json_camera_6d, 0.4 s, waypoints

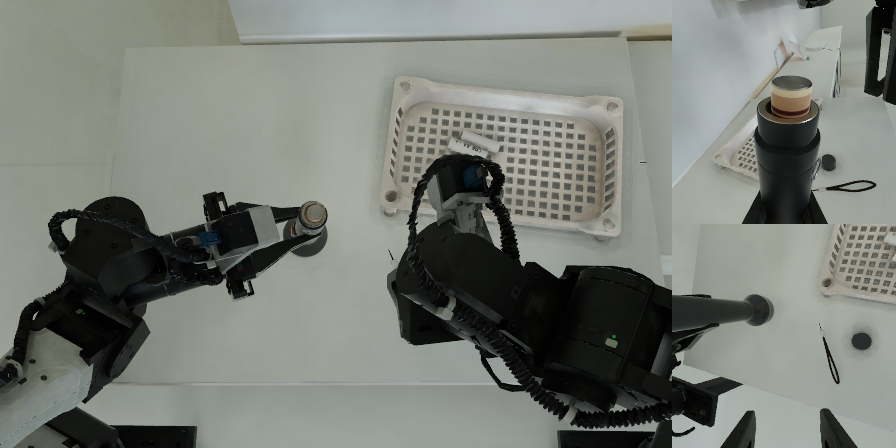R 75 53 670, -35 -11 93, 94 -4 35, 42. L -31 1 714, 94 -28 20, 30 95 -10, 21. Camera 853, -5 -31 -95
{"right": {"position": [0.075, 0.053, 0.670], "rotation": [0.000, -0.992, -0.122, 0.935, -0.044, 0.352], "gripper": 0.042}, "left": {"position": [-0.031, 0.001, 0.714], "rotation": [0.158, -0.151, -0.976, 0.304, 0.948, -0.097], "gripper": 0.021}}

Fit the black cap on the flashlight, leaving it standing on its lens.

{"right": {"position": [0.123, 0.066, 0.773], "rotation": [-0.040, -0.734, -0.678, 0.970, -0.191, 0.149], "gripper": 0.042}, "left": {"position": [0.014, 0.001, 0.732], "rotation": [0.004, -0.309, -0.951, 0.248, 0.922, -0.299], "gripper": 0.000}}
